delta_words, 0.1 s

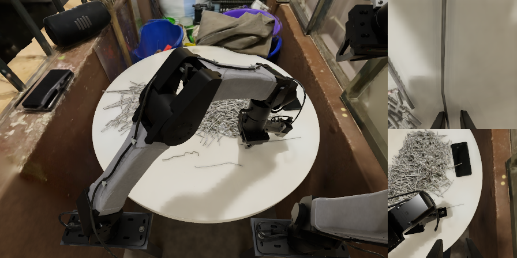R 294 225 343, 4 87 48, 100 0 -8, 24. L 157 536 342, -1 100 -2, 10 -2 -99, 17. Camera 549, -2 80 60, 100 3 0

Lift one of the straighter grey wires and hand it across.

R close 1 L right 1 down 7 away 3 tipaway 1 ccw 1 close 8
